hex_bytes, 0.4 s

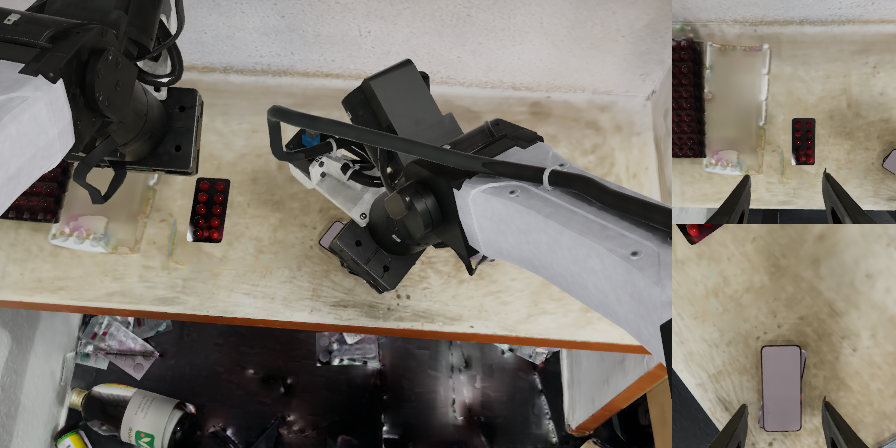R 26 662 293, -28 94 22, 60 -1 80, 50. L -160 579 351, 2 93 36, 100 1 -8, 50. Camera 700, 0 90 43, 100 1 0

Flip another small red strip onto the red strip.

80D8067F880080080074080080080080080080074A
